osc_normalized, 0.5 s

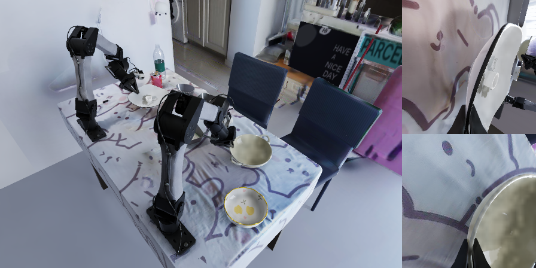R 395 -222 56, 49 -18 -86, 47 -77 43, 5. L 288 380 71, 22 -73 -64, 18 -61 77, 5. Camera -189 -709 791, 48 57 -67, 76 -65 0

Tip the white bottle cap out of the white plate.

[0.002, 0.000, 0.007, 0.000, 0.000, 0.000, 1.00, 0.004, 0.003, -0.010, 0.010, -0.001, 0.001, 1.00]
